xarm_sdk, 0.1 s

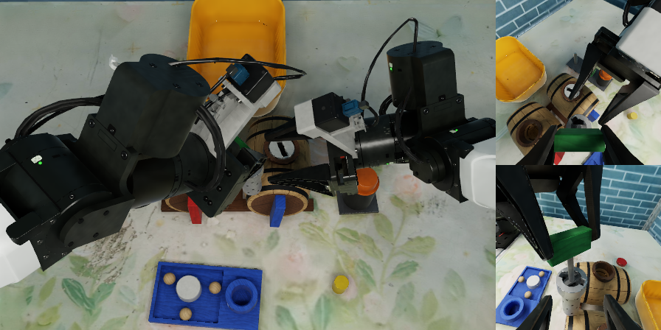R 304 -29 189, -4 97 -25, 99 8 13, 51. L 288 11 237, 51 -55 -66, -74 -67 -1, 44. Camera 11 4 730, 46 0 -89, 0 -100 0
right.set_servo_cartesian([304.2, -28.5, 188.7, 151.9, -73.5, 121.6])
right.set_gripper_position(472)
left.set_servo_cartesian([288.4, 11.4, 237.4, -178.9, -48.8, -48.5])
left.set_gripper_position(405)

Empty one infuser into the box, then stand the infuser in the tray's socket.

right.set_servo_cartesian([306.8, -12.9, 193.5, 146.6, -75.4, 125.8])
right.set_gripper_position(477)
left.set_gripper_position(0)
